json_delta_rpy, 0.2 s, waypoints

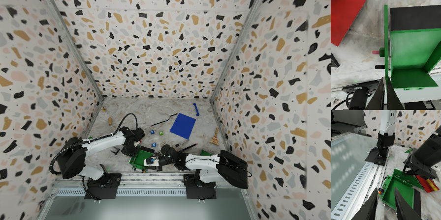R 60 37 120, -14 91 -39, 97 20 14, 34. L 132 142 63, -16 2 -99, -30 -95 3, 7. Camera -133 -52 872, 64 -3 -76, 0 -100 4

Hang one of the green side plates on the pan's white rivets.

{"right": {"position": {"x": 4.6, "y": 16.2, "z": -14.8}, "rotation": {"roll": 5.1, "pitch": -0.7, "yaw": -10.9}, "grip": 0.36}, "left": {"position": {"x": -12.0, "y": 10.6, "z": -7.1}, "rotation": {"roll": 3.1, "pitch": 3.9, "yaw": 1.1}, "grip": 0.00}}
